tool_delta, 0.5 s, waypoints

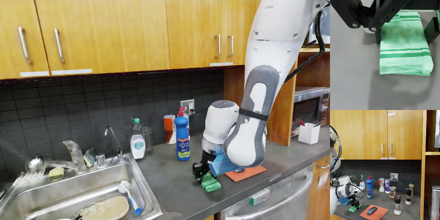R 139 426 577, -10 96 27, 95 1 31, 62. Camera 441, -2 21 98, 100 8 0

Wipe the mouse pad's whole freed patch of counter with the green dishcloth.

R579489530499498499460
